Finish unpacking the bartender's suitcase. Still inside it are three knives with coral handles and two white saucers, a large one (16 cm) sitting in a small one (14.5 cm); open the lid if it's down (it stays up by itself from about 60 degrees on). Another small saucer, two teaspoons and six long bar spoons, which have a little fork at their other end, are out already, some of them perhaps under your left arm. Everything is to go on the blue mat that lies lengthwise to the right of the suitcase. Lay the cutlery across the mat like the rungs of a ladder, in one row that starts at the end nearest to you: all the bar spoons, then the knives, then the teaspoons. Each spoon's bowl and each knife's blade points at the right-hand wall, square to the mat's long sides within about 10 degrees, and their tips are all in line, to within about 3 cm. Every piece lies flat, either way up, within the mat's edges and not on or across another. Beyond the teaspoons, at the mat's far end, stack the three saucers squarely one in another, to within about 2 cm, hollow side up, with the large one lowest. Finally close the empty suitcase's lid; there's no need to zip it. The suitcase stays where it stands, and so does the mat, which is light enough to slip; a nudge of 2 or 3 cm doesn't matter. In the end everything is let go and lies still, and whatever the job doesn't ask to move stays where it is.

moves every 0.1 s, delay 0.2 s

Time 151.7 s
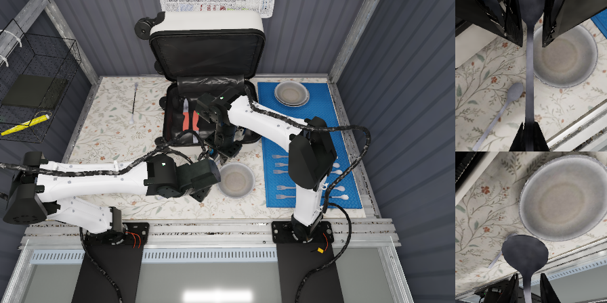C559 R497678346488598483583500444022 L484675328521588542580509441008

R500500501500500499492
R500500501500500500495
hold
hold
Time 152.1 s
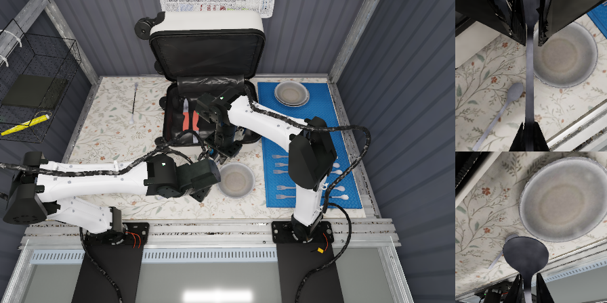C559 R497678346489598483583500444015 L484675328521588542580509441008

hold
R499500501500500500495
R499500501500500500495
hold
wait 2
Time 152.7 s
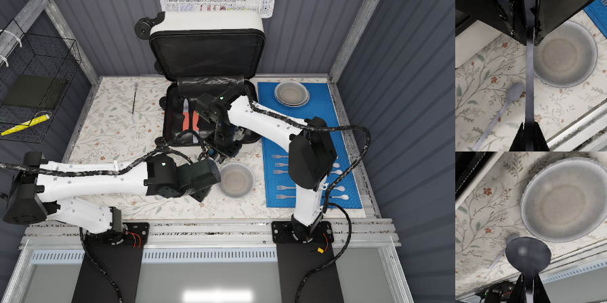C559 R496678346488598484583501444010 L484675328521588542580509441008

hold
hold
hold
hold
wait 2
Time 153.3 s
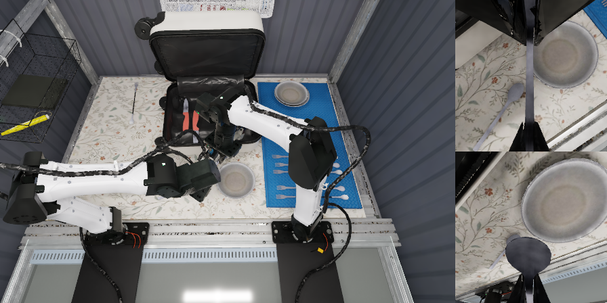C559 R496678346488598484583501444010 L484675328521588542580509441008

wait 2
R500501499499500500490
R500501499499500500490
R500501499499500500492
R500501499499500500492
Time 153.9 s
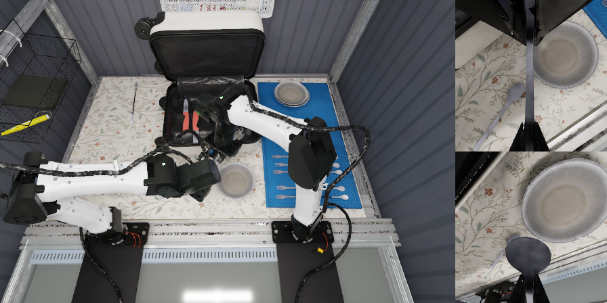C559 R496678347488598484583501444009 L484675328521588542580509441008

R500501499499500500492
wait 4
L500500500500500500518
L500500500500500500518
L500500500500500500515
hold
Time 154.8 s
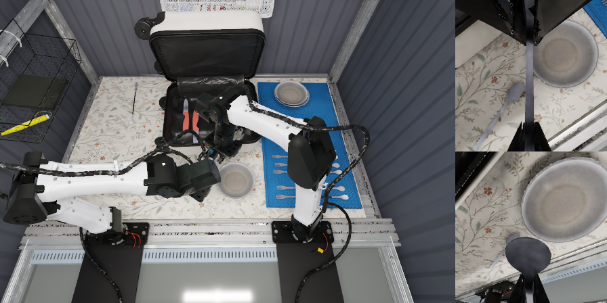C559 R496678346488598483583500444009 L483675328521588542580509441018

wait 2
L497497496
L494494492
L489488484
L485482479
R512496508500503500492 L478481495501494499500
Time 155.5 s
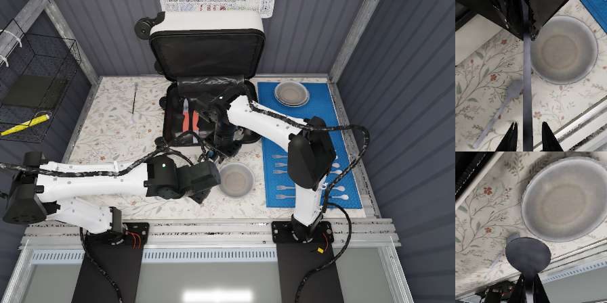C559 R496678346488598483583500444009 L483675326520589541579509440025

R524493517499507500492 L472483514503489501500
R524493516499507500492 L476488521503489501500
R529491518500508500492 L477490528504488501500
R530488517500507501492 L478491532504488501500
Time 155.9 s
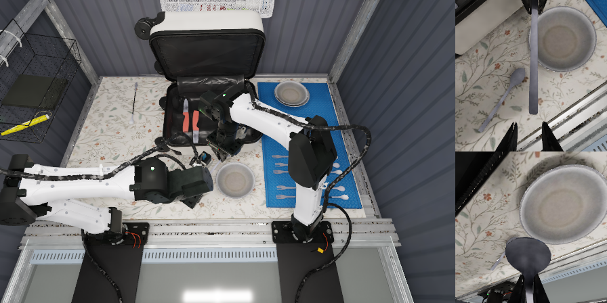C559 R499678349488598483581499441009 L477672323519590540581509442025

R535486520500508502492 L475491539505487501500
R528486515501506502492 L482492529505491501500
R528485514502506502492 L482492530505492502500
R528485515502506503492 L481493533505492502500
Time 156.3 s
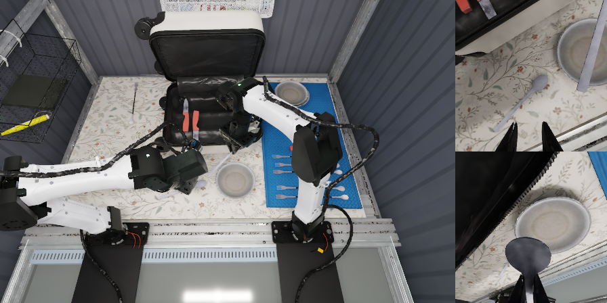C559 R509677356487597482574497433009 L471671332511590543588511454025

R534485520501508503492 L476493542505489502500
R530486517502508503492 L483493534505492502500
R529488516502507503492 L485493534505493502500
R530490515501507503492 L485493538505493502500
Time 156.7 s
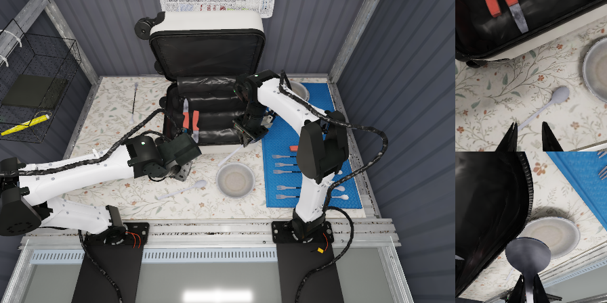C559 R519676363484597483568498426009 L464671341504589545593514465025

R534490519501508503492 L480493545505490501500
R529491516501507502492 L486493536505493501500
R528495516501507502492 L486493535504494501500
R529499516499507502492 L484492537504494501500
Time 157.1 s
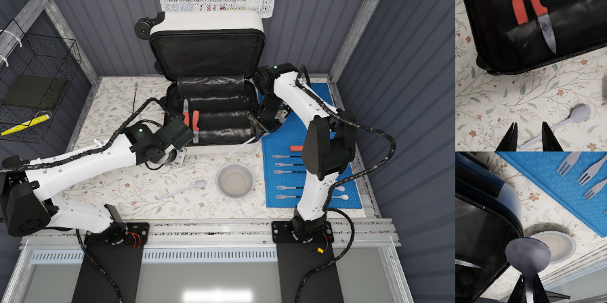C559 R529674369480597485560500420009 L457672352496589545595517475025

R533501520499509503492 L478492544504491501500
R528502517499508502492 L484493534504494501500
R527503515500507502492 L485494533503495501500
R528502516500507502492 L483495535503495501500
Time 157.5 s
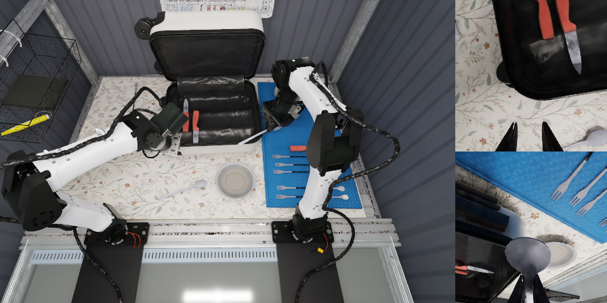C559 R540673376477597488551502414009 L450672362489589545597519484025

R533503520500509502492 L477495542502492500500
R529503517500508502492 L482495534503494500500
R528505516500507501492 L483496533502496499500
R528505516500507501492 L481497533502496499500
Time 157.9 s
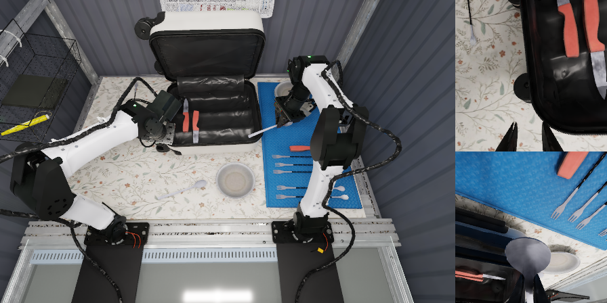C559 R550674382474596491543503410009 L443672371483589543597522493025

R532506521501508501492 L475498539501495499500
R528506516500507501492 L481498533502496500500
R528508515500507501492 L482499532501497499500
R528509516500508500492 L480501533501498499500
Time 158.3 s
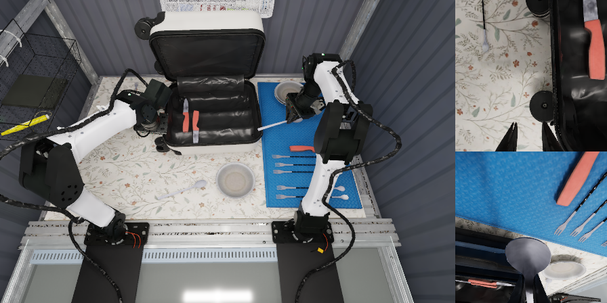C559 R560676388473596494534504406009 L435673380480589540597522500025

R532511520501509500492 L474503538500496499500
R527510516501507500492 L479502531
R529512516501508499492 L481503530501499498500
R529514519502508498492 L480504531501500498500
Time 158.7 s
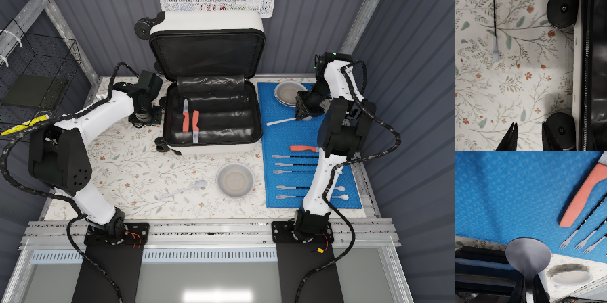C559 R569679393472596496526504404009 L428676389477590537597523505025

R534517524503509497492 L473507537500498498500
R529515519502508497492 L479505531
R530517518502508496492 L480507530500500498500
R531518519502508495492 L479507530500501497500
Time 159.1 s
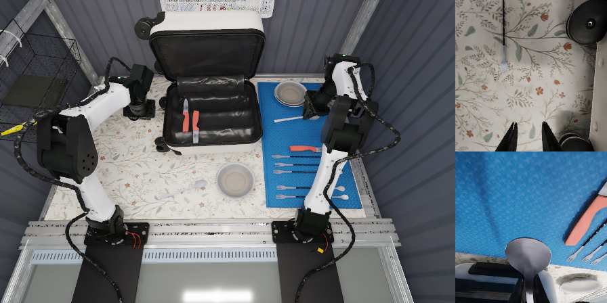C559 R578684398472596499519504402009 L420679397477592533597522508025

R536521523503510495492 L473510535500500497500
R531518519502509495492 L477508528
R530520516502508495492 L478510526500501497500
R527519516503508495492 L479510528500502496500
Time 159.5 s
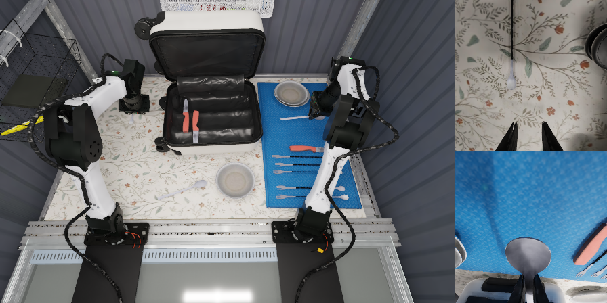C559 R586690404474597502512505401009 L412683405478593530597520510025

R528521517503508495492 L476511532500502496500
R523517514502507495492 L479510524499502497500
R518516510502505496492 L484510517498502497500
R511512506502503496492 L488508514499503497500
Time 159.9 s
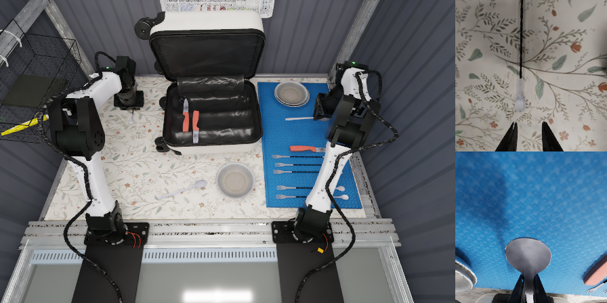C559 R593696407476597504506505400009 L405688414480594528598517510025

R507511505502502497492 L488507515499503497500
R506513502500502497492 L487507513499502498500
R505513500500502498492 L489506511
R505513500499502498492 L492505508500502498500
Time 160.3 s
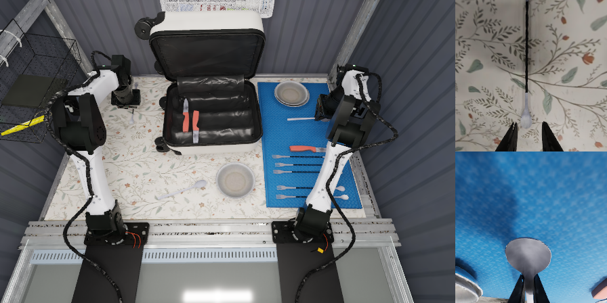C559 R595699409478597506504507400009 L401691418483595527599515508025

R504515499499502498492 L494505506
R504514499499502498492 L495506506
R504516499499502498492 L495507506
R504516499499502498492 L496508507
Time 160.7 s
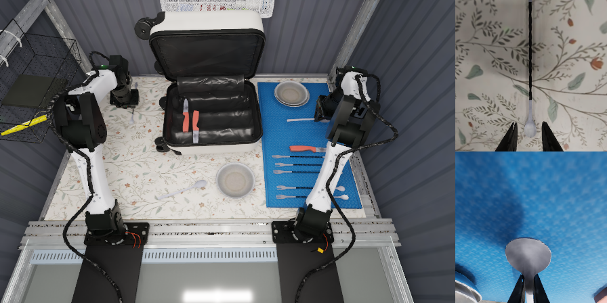C559 R596701409478597506504508400009 L399693419485596525599514507025

R505513499499502498492 L496505507
R504511499499502498492 L496504506
R504509499499502498492 L496503505
R504509498499502498492 L496503504
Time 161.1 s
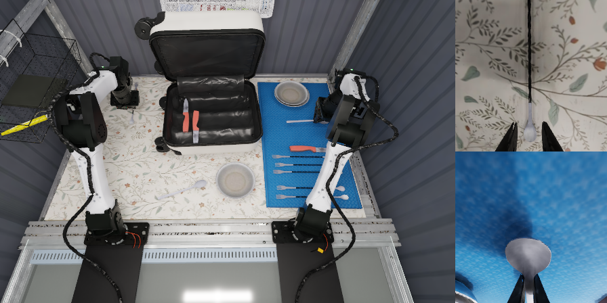C559 R596703409478597507504508400009 L399695420485596525599514507025

R504508498498502498492 L496503504
R504508497498502498492 L496503504
R503506498 L496503503
R502504499 L498503502
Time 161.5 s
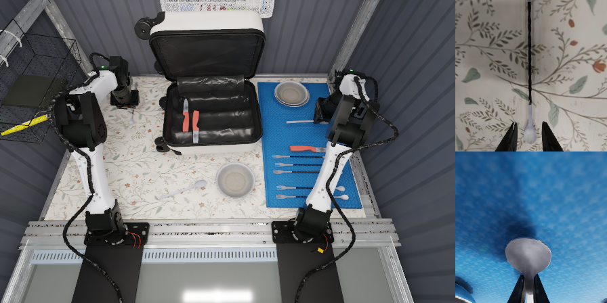C559 R596704409479598507504508400009 L399695421485595526599513507025

R502502499
hold
hold
hold
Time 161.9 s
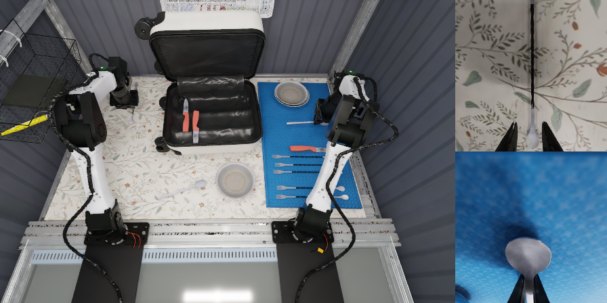C559 R596705409480598506503507400009 L398696421486595527599513507025

hold
R500500500500500501518 L500512501
R500500499500500501518 L500523503
R499494500500500501514 L499529503
R499488500 L499529503
R498480500 L498519503
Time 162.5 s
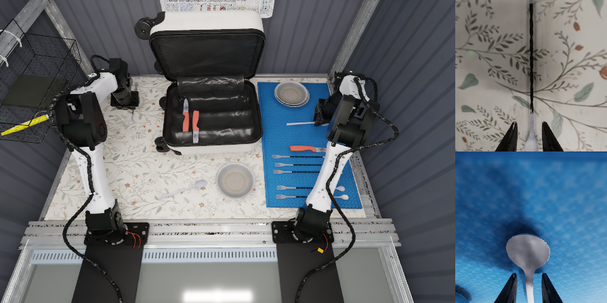C559 R597705409480598506502507400025 L398699422486595527599513507025

R499473502 L498509505
R489469501502496497500 L498504503
R479467499503492494500 L499504500
R468466497504488491500 L499504499
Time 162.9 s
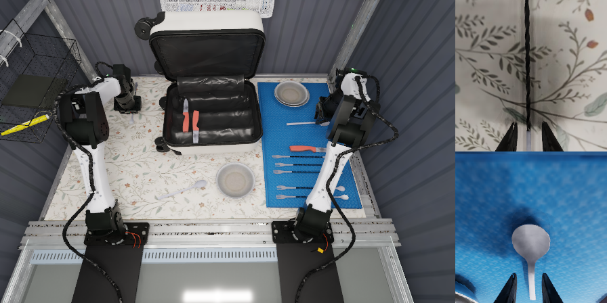C559 R597702409481598507502507400026 L398705423486595527599513506025

R458458498507484489500 L499504498
R465458502509486490500 L499504497
R468460503511486490500 L499504497
R470465503511486489500 L499504497
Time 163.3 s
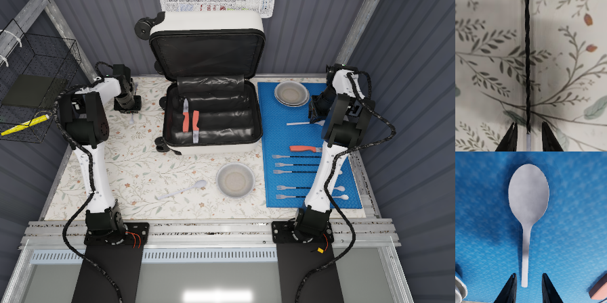C559 R587697407485599503513505401026 L398705423486595528599513506025

R471469502510486489500 L499504497
R465466504511485489507 L499504497498499500475
R462465505513484489507 L499504497498499500475
R463465504512484490500 L499503497498499501490
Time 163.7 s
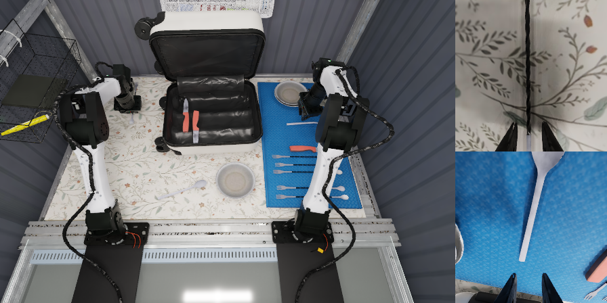C559 R577691406492599506526508404027 L398705423486595528599513507018

R462465503513484490500 L499503497
R462465504513484490500 L499503497
R463467503512484490500 L499503497
R462467503513484491507 L499503497
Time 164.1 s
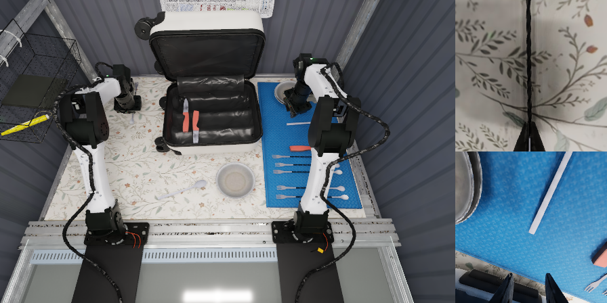C559 R564686406499599512542511410032 L398705423486595528599513507003

R461467503513483492507 L500503497
R462468502513484492500 L500503497
R460467503513483492500 L500498497
R459468503512483493500 L500493497
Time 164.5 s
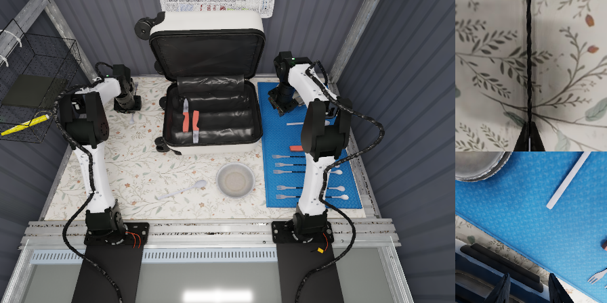C559 R551682405504598518557512419039 L398705423485595528599513507003

R461469503512484493500 L501489497
R459468505513483494500 L502480497
R458468506513483495500 L502471498
R458469507513483495500 L502466499
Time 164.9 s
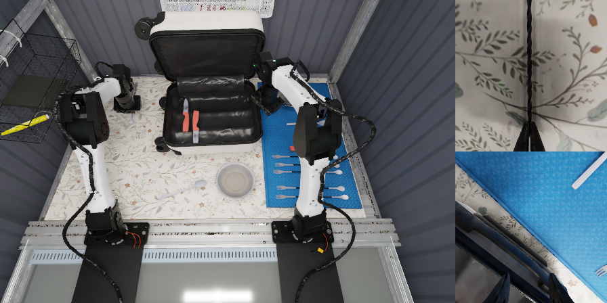C559 R538680404506597522571511430039 L397705423484595527599514507003

R456473507513483496500 L502469502
R455479507512483495500 L502473505504500499498
R455484507511483495500 L502475508506500499498
R453489509510483495500 L502476509507500499498
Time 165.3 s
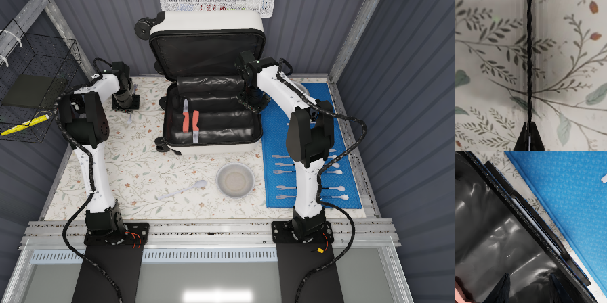C559 R524675403506595530582512444039 L397702420484597521599515506003

R453492509510483495500 L502476509507500499498
R453493509510483496500 L502476509507500499498
R452493508510483496500 L502477509507500499498
R451493508510483496500 L502477509506500499498
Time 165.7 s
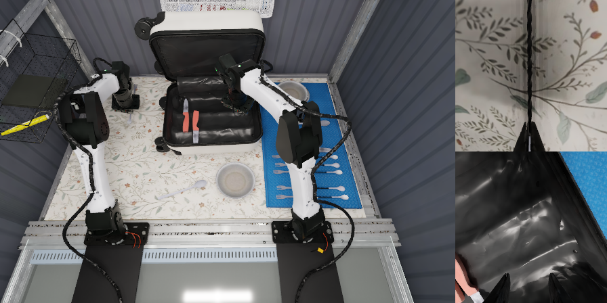C559 R510676402505594534591510459039 L397702420484597521599515506003

R451494509510483496500 L502478510507500499498
R451495508510483496500 L501481510506500500498
R451497508510483496500 L501489507504501500498
R454496508510484497500 L501497505
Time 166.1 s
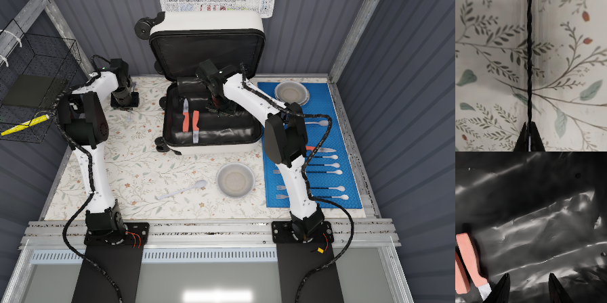C559 R496679402503592538597507476039 L397698421485596523599514507003

R454496507510484497500 L501503502
R457496507510484497500 L501504501
R460495508510485498500 L500504501
R471492507509489499500 L500504501
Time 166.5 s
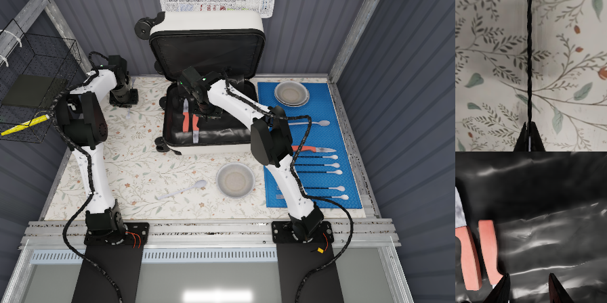C559 R483683402501591541600503491039 L397695422485596526599513507003

R475492508508491500500 L500504500
R477491508508492500500 L500504499
R476491508509492500500 L501504499
R477493506508492500500 L500504499
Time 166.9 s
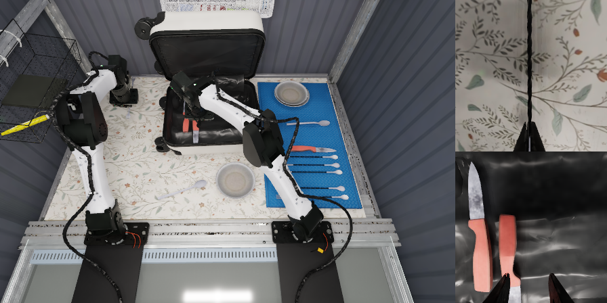C559 R476686402499590544600500502039 L397695423485595527599513507003

R478492505508493501500 L500504499
R481488507507495502500 L500504499
R485488508507496502500 L501504499
R487490508507497502500 L500504499
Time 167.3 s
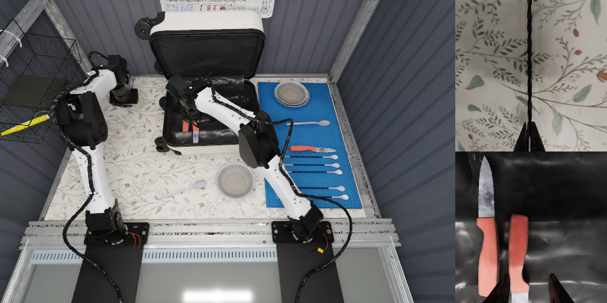C559 R473688402499589545600498508039 L397695423485595527599514507003

R490494507506498502500 L500504498
R490497507506498502500 L500504499
R491497506505498502500 L500504499
R491496505505498501500 L500504499
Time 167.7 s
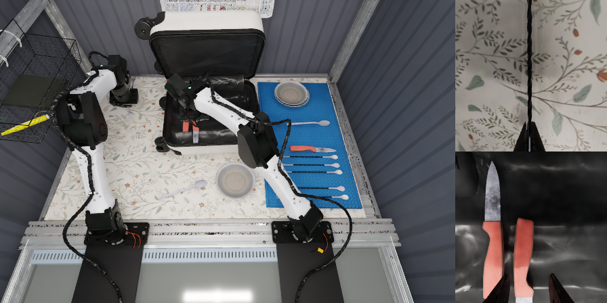C559 R471688403497589546600498509039 L397695423485595527599514507003

R491492505505499502500 L500504499
R492492505505499502500 L500504499
R491492505505499502500 L500504499
R492492505505499502500 L500503499
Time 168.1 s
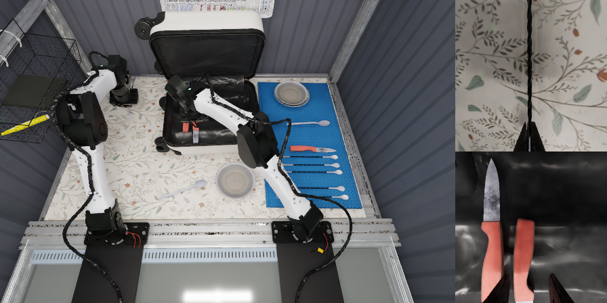C559 R471689403497589546600498510039 L397695423485595526599514507003

R493493504505499501500
R494494502504499501500
R496495501
R498497500
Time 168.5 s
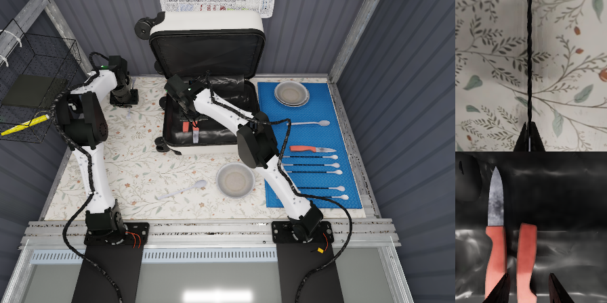C559 R470689405496587549600499510039 L397696423485595526599514507003

R500497500
R501498500
R501498499
R501498499
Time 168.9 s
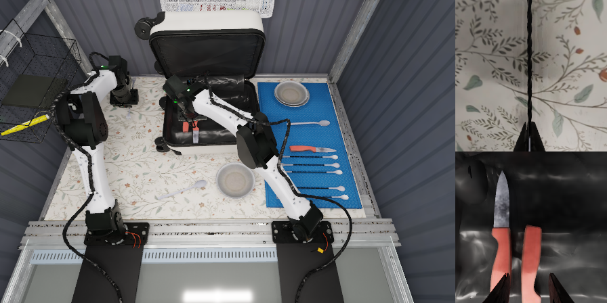C559 R469688405496586550599499510039 L397696423485595526599514507003

R501498499
R501498499
R501498499
R501498500
R501498500
R501498500
R500505500
R499512501499499500500
R498514502
R496511505
R496510506
R497510505
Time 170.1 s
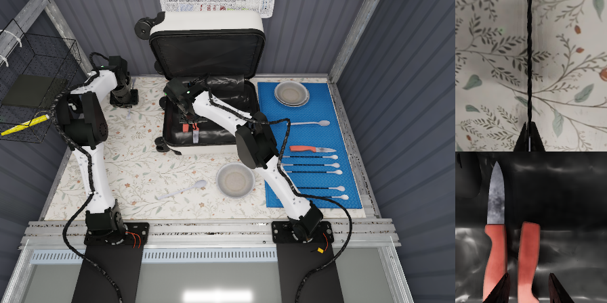C559 R469691404497587549599497511039 L397696423485595526599514507003

R497510505
R498510504
R498509504
R498511504
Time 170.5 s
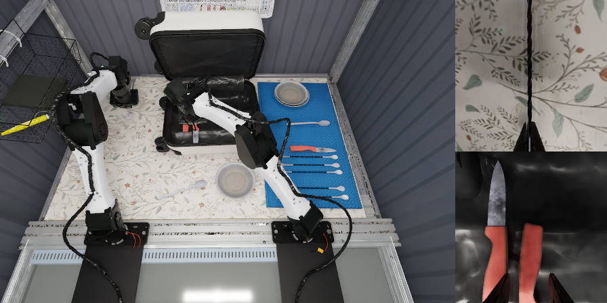C559 R469692405496586550599498511039 L397696423485595526599514507003

R498515504
R498517504
R498520504
R498521504
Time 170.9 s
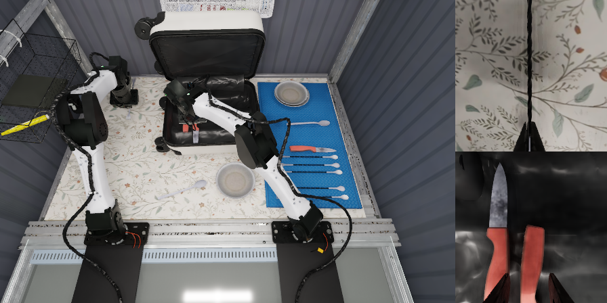C559 R468693405495586551599499511039 L397696423485595526599514507003

R498521505
R498523505
R499522504
R500520504
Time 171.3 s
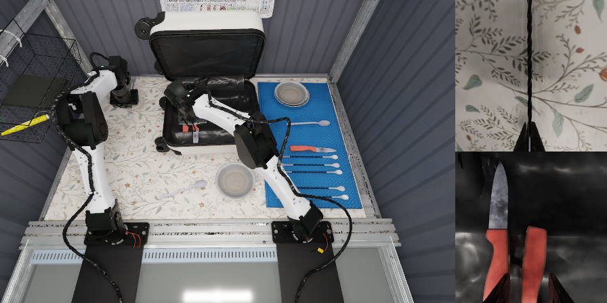C559 R468694406495586551599499512039 L397696423485595526599514507003

R500518503
R500517503
R501518503498500500461
R501518503498500500461
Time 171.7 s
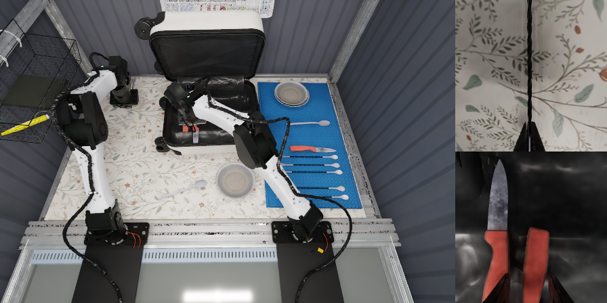C559 R468695406495586551599499512039 L397696423485595526599514507003

R500517502498500500483
R503518500496500499500
R503518499496500498500
R504517498496500498500
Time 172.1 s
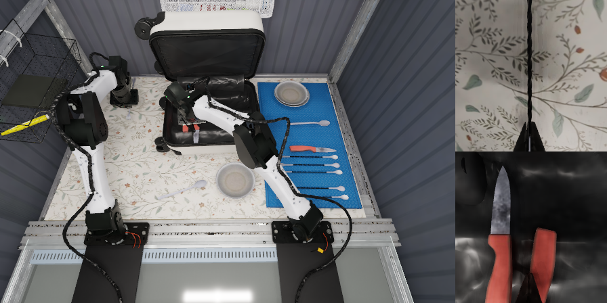C559 R467695407493584553599501512000 L397696423485595526599514507003

R506509499496500497500
R508498500496500496500
R504471505
R502458507
